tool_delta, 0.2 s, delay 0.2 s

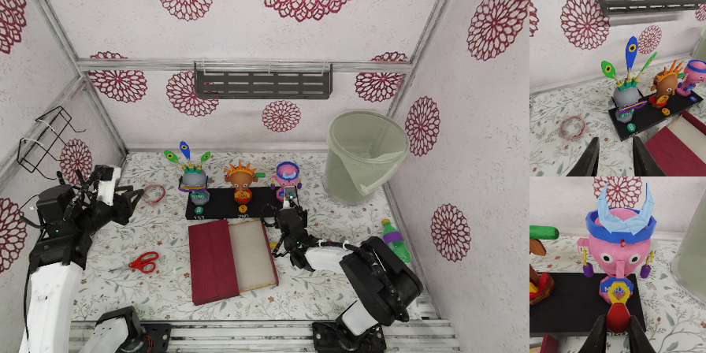R 88 756 511, 0 31 95, 100 -6 2, 20. L -348 581 429, 36 34 87, 92 -1 -38, 30. Camera 887, 1 77 64, 100 -1 0

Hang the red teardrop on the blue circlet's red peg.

R538501502501521508488 L500500500500500500501
